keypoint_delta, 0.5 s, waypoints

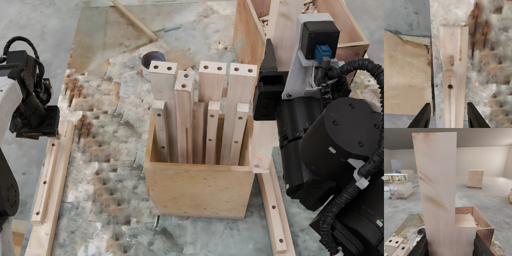R 124 338 381, -1 -14 99, 100 -4 1, 48. L -359 784 566, 0 99 17, 100 0 2, 45. Camera 882, 0 80 60, 100 0 0

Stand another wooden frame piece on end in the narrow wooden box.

R361488517560489500473495497 L499517499497499501506500502
